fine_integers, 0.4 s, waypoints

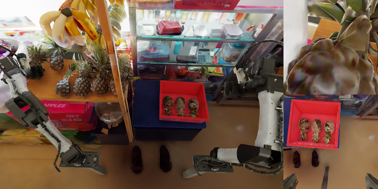R 283 -412 939, 49 1 -87, 3 -100 1, 93. L 465 693 837, 76 15 -63, 25 -97 7, 86. Camera -154 16 1555, 55 2 -84, 3 -100 0
28341,-41172,93911,-30392,-437,-7884,9320,46487,69301,83670,-27737,-3953,-13226,8607

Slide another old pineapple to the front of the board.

28334,-41165,93913,-30388,-436,-7881,9320,40111,69999,86281,-26512,-5428,-13411,4591
